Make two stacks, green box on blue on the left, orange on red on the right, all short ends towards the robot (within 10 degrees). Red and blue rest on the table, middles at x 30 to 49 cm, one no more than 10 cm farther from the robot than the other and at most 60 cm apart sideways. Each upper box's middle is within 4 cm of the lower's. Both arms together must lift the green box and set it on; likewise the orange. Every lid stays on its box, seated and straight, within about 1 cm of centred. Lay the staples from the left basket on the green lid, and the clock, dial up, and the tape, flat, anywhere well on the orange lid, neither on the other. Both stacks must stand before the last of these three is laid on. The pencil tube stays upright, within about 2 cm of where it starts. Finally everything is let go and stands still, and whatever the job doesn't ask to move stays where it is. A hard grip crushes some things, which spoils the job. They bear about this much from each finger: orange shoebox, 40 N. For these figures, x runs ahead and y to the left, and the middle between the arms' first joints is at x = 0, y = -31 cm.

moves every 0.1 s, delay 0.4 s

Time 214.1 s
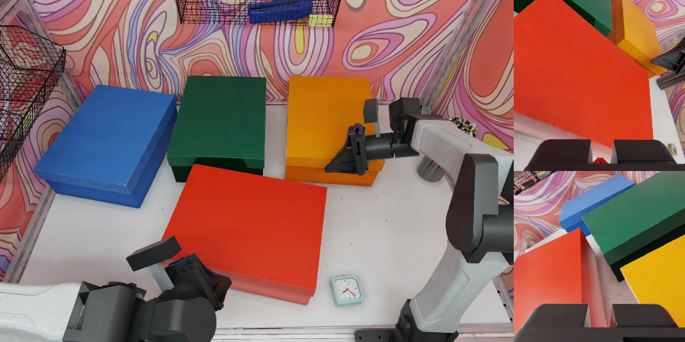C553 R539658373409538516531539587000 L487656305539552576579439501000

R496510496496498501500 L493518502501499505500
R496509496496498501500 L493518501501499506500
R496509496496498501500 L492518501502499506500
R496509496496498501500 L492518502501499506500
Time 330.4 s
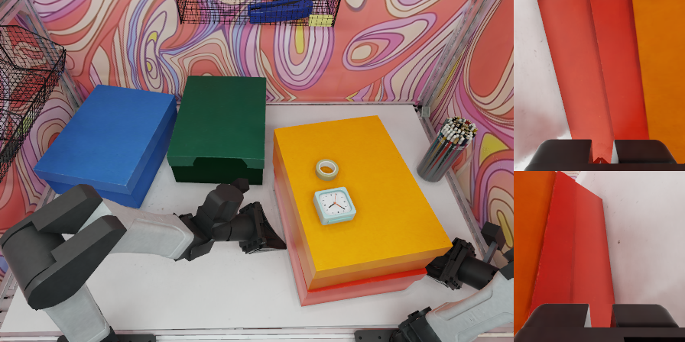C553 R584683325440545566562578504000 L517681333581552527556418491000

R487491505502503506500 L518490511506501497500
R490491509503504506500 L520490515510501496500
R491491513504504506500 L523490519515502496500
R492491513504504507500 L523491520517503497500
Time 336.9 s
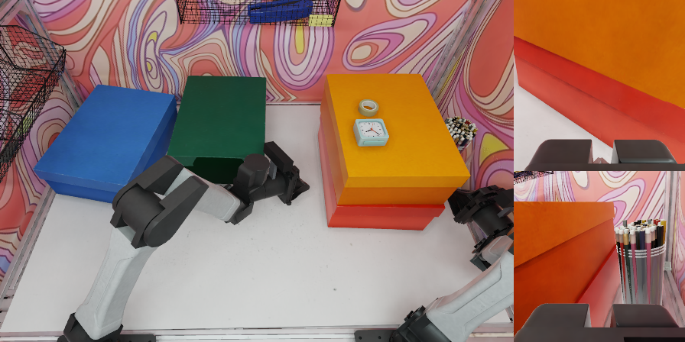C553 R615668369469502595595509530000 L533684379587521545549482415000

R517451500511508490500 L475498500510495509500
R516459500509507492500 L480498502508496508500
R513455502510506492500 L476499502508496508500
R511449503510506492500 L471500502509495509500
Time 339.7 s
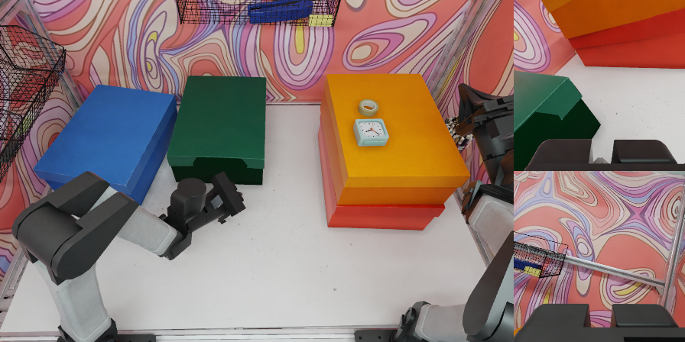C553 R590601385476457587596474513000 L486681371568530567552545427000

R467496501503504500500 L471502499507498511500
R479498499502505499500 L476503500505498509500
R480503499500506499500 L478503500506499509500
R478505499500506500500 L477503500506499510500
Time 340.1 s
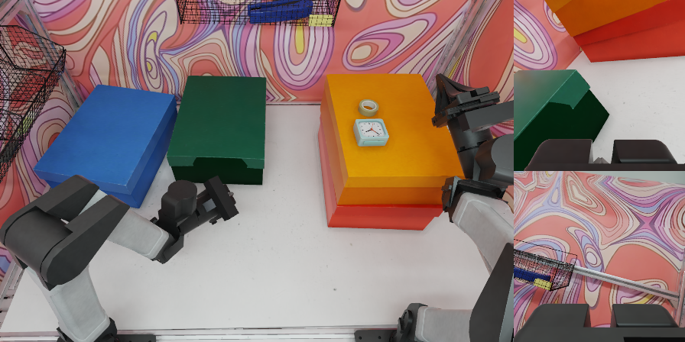C553 R581598387476453585596474513000 L481680371566530569550551430000

R467505498500504499500 L474503499506499511500
R480503497500505499500 L479503499505499509500
R483507498499506499500 L480502499505500509500
R481513499497506498500 L479503498505500509500
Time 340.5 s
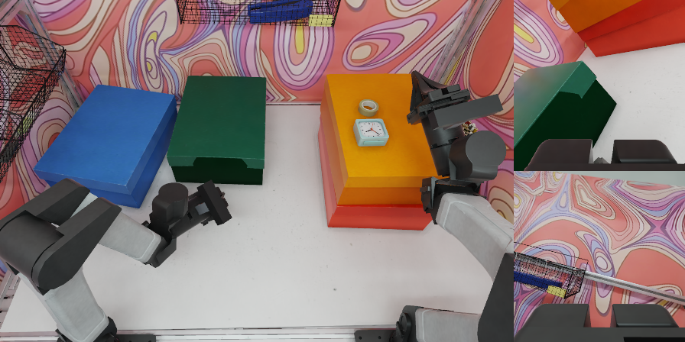C553 R567599388475452584596475515000 L474680371563530572547558434000

R471519499495504498500 L476503498506499510500
R481517500496504498500 L481503499505500509500
R482520501495505497500 L480504499505500510500
R479524501494505497500 L478503499506500510500
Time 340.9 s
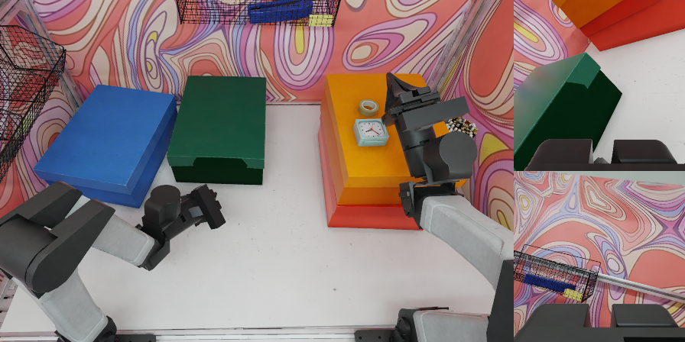C553 R556600387474453584596475515000 L469680370561530574544564438000

R470526498494504496500 L475503499506499511500
R481521499495504497500 L481503499505499509500
R484522499495505496500 L481506498504500509500
R482524499495504497500 L478509498504500510500
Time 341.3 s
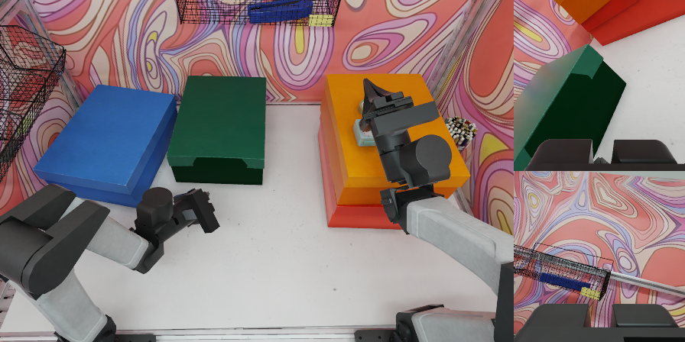C553 R547604386473455585595475517000 L465679371559529575541569441000

R473529497494503496500 L474513497504499512500
R482525499495503496500 L480514497502500511500
R484525500495504496500 L480517496501500511500
R482526501495504497500 L476518497502500512500
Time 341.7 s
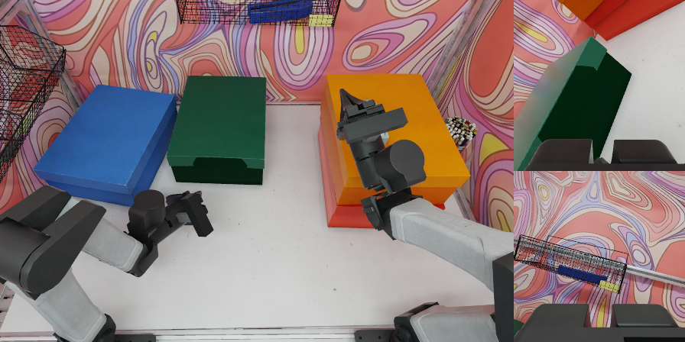C553 R535610385471460587595474520000 L459678371556527578537576447000

R474531501494502497500 L473519496502499513500
R474534505493502498500 L473519497503499514500
R477532508493502500500 L474517498504500514500
R479527510494502501500 L474517499503500514500
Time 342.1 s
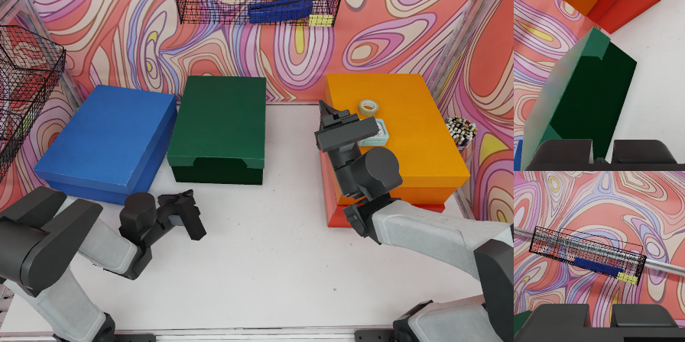C553 R526618384469465588594473522000 L453678371553526580533582452000

R482524511495501502500 L477515501503500513500
R484522512496501503500 L480512504504500513500
R484526513495500503500 L481511505504500513500
R488518511496500503500 L485512504502500511500
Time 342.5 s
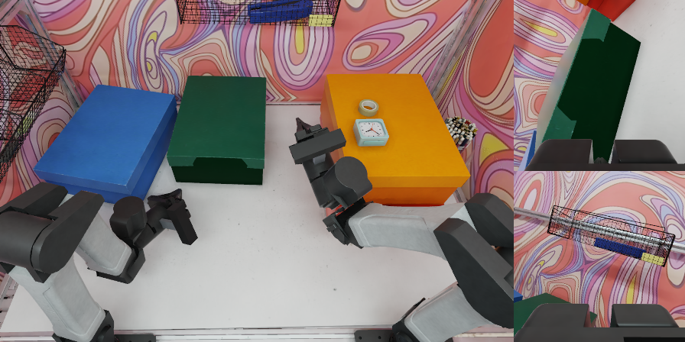C553 R518631384467474591593473525000 L447679372550525583526587458000

R489520511496500503500 L486510507503500510500
R490520512497500504500 L487509511504500510500
R488529514495499503500 L485509515504500510500
R491524511495499502500 L488507513503500509500
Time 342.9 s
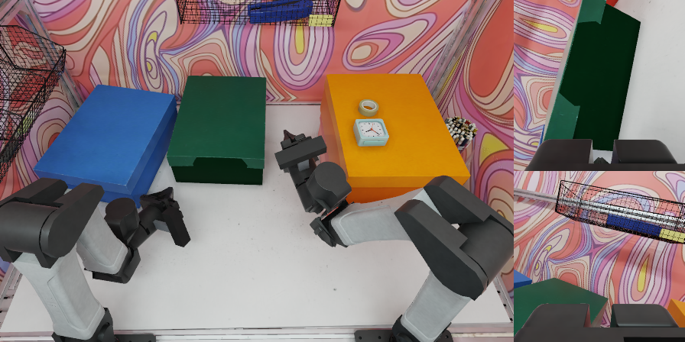C553 R513643387467481592592474528000 L441679374547523585519592464000

R493523511496499503500 L489507514503500509500
R494523513496499504500 L489509516503500510500
R495532516494499503500 L487511519504499510500
R496526513495499502500 L489510515503499509500
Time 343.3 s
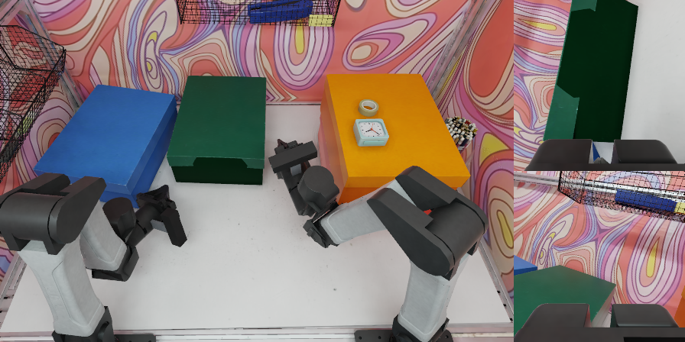C553 R510654389466487593593477530000 L438680377546522586513594469000

R497524512496499502500 L490513517501498509500
R497523513496499503500 L490514519501498509500
R498527513495499502500 L489515522500497509500
R499526511495499502500 L488517518499496509500
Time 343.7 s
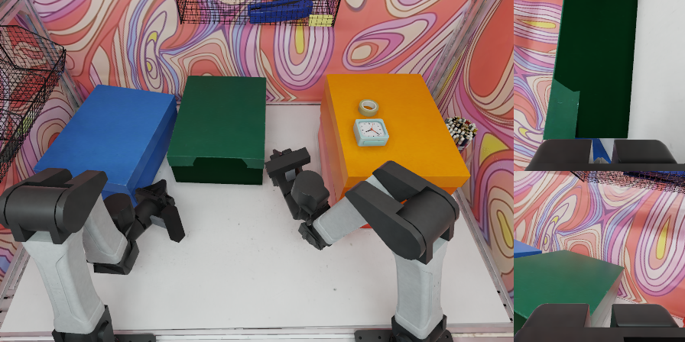C553 R508665391465494594592480533000 L436680381545521587507596473000

R499513510498499502500 L489515512498496508500
R499508509499500503500 L491514511498497506500
R499506508499500502500 L493513511498497505500
R500509507 L495512512499498505500
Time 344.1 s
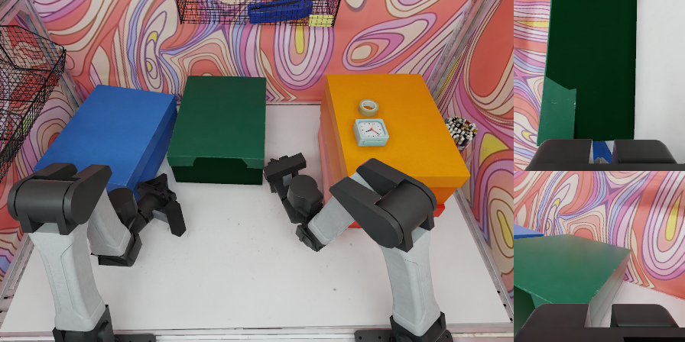C553 R508676392465501594592483535000 L436681388544520588502597477000

R501509506498501501500 L496513510498498504500
R500508507 L496513508498498504500
R500506507 L497513507498498504500
R500507507499501501500 L498514507497499504500
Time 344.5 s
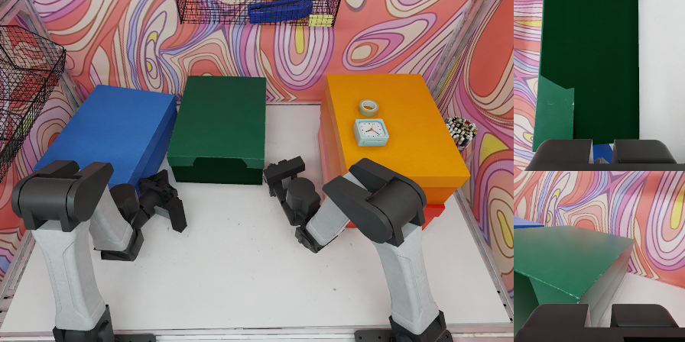C553 R507679392465502593592485535000 L436681390543519588500598479000

R501507506 L498513508497499504500
R500504506 L498513507498499504500
R500502507 L498512505498498504500
R500499507 L497514503497498504500
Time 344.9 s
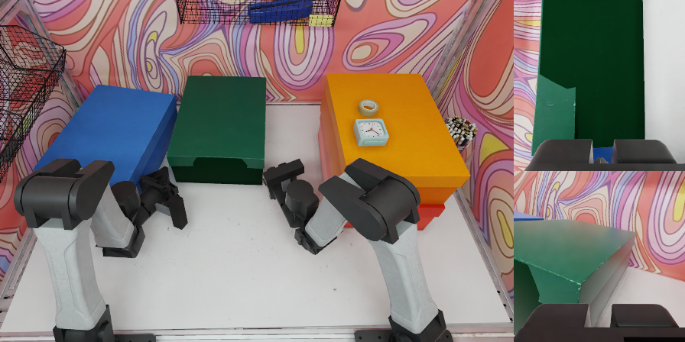C553 R507683392465505593592485536000 L436681392543518588500598480000

R500497507 L497512503497498504500
R500496507 L498512503498499504500
R499496507 L498512503498499504500
R500496507 L498512503498499503500
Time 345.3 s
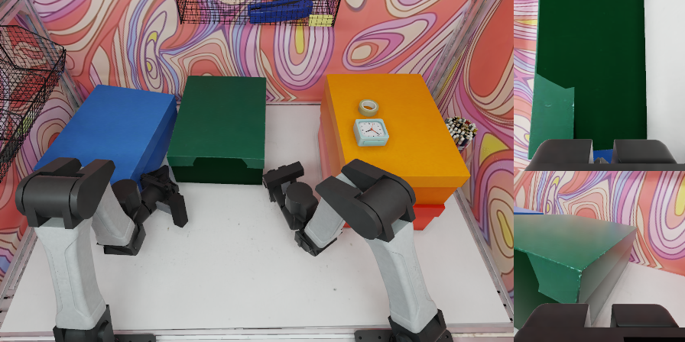C553 R507685391465506593592486536000 L436681393543519588499598480000

R500496507 L498512503498499503500
R499496507 L498512503498499503500
R499496507 L498511503498499503500
R500496507 L498511503498499503500
R500496507 L498510503498499503500
R499496507 L498510503498499503500
R499496507 L498510503498499503500
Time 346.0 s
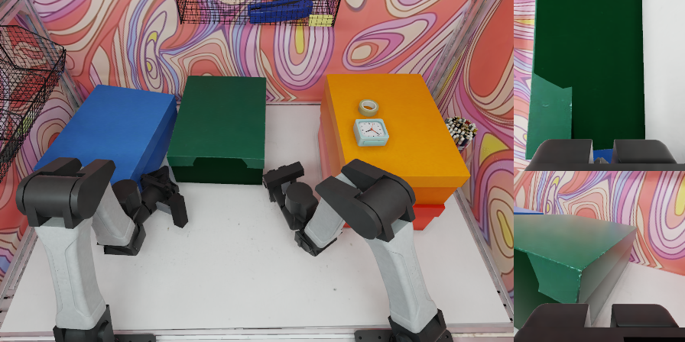C553 R507685391465505593592486536000 L436681393543519588499598479000

R500496507 L498510503498499503500
R500496507 L498510503498499503500
R500496507 L498510502498499503500
R499497507 L498509501498499502500
R499497507 L498505500
R500498506 L498503501
R501499505 L498503500
R501499505 L498503500
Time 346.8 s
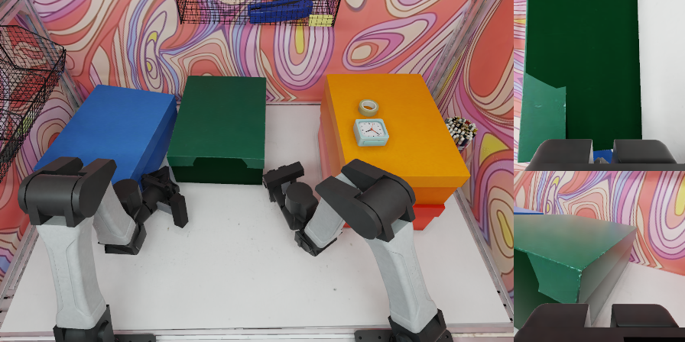C553 R507684392465505593592486536000 L435683393543521588497598478000

R502499504 L499503500
R502500504 L499503500
R502500504 L498503500
R502500504 L498503500
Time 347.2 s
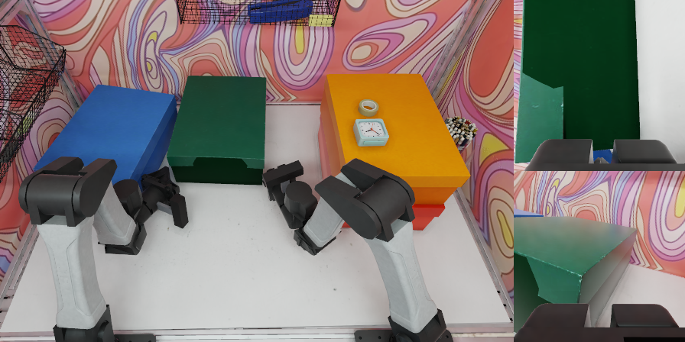C553 R507684392465504593592486536000 L435683394543521588497598478000

R502499504 L499503500
R502499504 L499503500
R502499503 L498503500
R502500503 L499503500
R502500503 L499503500
R501500504499502500500 L500505500499498501500
R499501505498503499500 L502506500498498502500
R493501504498503499500 L509506500
R488499502 L514503500499499500500
R479496497500497502500 L522500498500504499500
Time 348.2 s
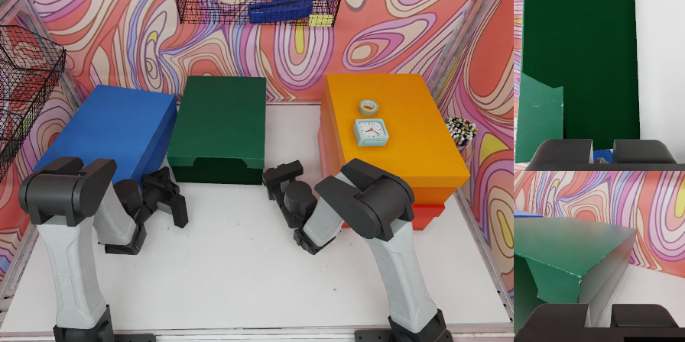C553 R507684393465504593592486536000 L435683394542521588497598478000

R468496490500491503500 L527500496500508498500
R463496486500487503500 L534499494500513497500
R455495482500483504500 L544498492500518496500
R456488472501480501500 L543494481501523498500
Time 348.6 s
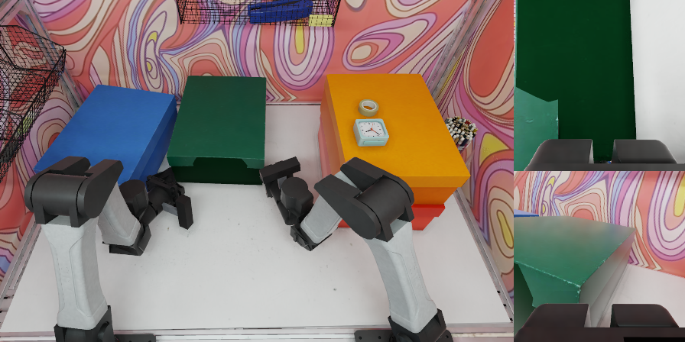C553 R504683394466505594593487534000 L439684393542522588496597478000

R458481462502476498500 L541489470502529500500
R461482452503473494500 L541490458501534501500
R462483444503471492500 L540490450500537501500
R464484443504471491500 L539490449498535499500
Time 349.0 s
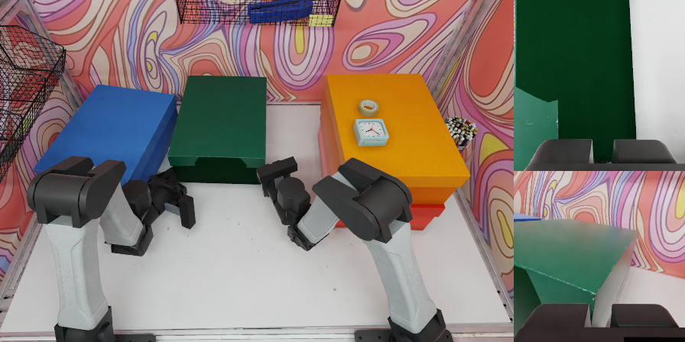C553 R504683394467504594593487533000 L440684393541522588495597478000

R466484445504471492500 L538489450497532496500
R466484454503473495500 L536489459499527495500
R466485457503474496500 L534490462498523494500
R465485459503474498500 L532489465496521493500
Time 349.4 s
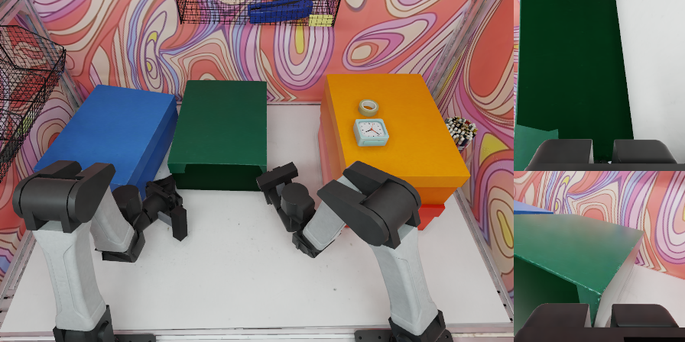C553 R505683385460509591589479541000 L441684384555527579489596475000

R466485458502475498500 L531489465495520492500
R466485461502475499500 L530489467496519491500
R465485465502477500500 L530489472498518492500
R465485467502477501500 L530489474498517492500
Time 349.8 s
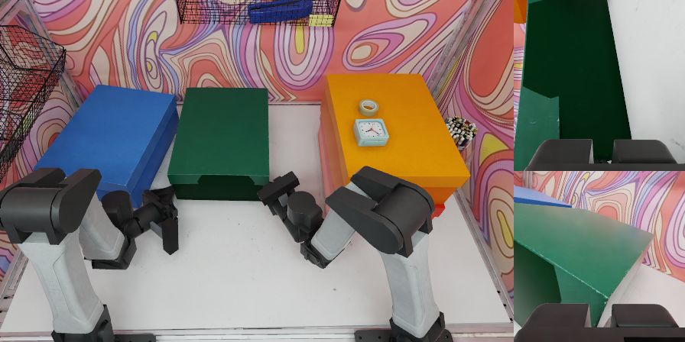C553 R506683379454512588583471547000 L443684376562530572488595471000

R465485467502478502500 L529489474497516492500
R466485466501477502500 L529489472496516491500
R466486466501477502500 L529489472496516491500
R466486466501477502500 L530489473497516491500
